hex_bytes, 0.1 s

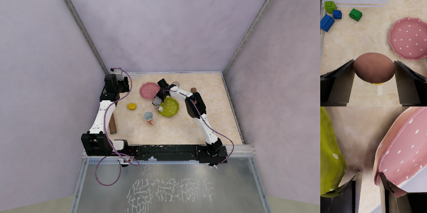R -33 945 651, -46 86 24, -75 -52 41, 25. L -277 696 566, 1 45 89, 100 0 -1, 58. Camera 965, -3 87 49, 100 3 0

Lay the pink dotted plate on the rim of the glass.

800800800800800800B7B80080080080080080068B
